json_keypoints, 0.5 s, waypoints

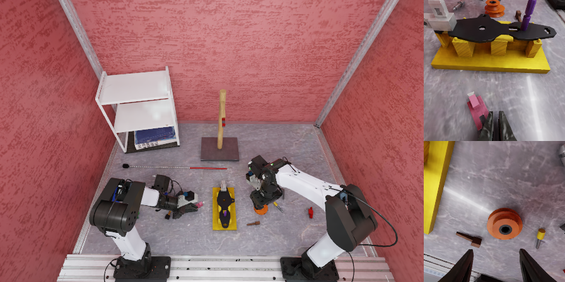R 226 -155 71, -7 2 -100, 51 -86 -5, 56. L 222 127 20, 2 -86 -51, -100 -5 4, 7. Camera -116 57 901, 63 0 -77, 1 -100 1
{"right": {"points": [233.7, -157.1, 190.7, 206.2, -122.7, 72.8, 244.9, -187.7, 69.1]}, "left": {"points": [219.6, 229.7, 81.4, 208.9, 126.1, 20.4, 235.4, 127.3, 19.4]}}

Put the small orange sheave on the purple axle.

{"right": {"points": [239.8, -158.5, 192.5, 219.9, -125.0, 72.7, 258.5, -191.2, 72.3]}, "left": {"points": [220.9, 226.3, 96.4, 207.1, 117.0, 46.9, 234.2, 116.9, 46.9]}}
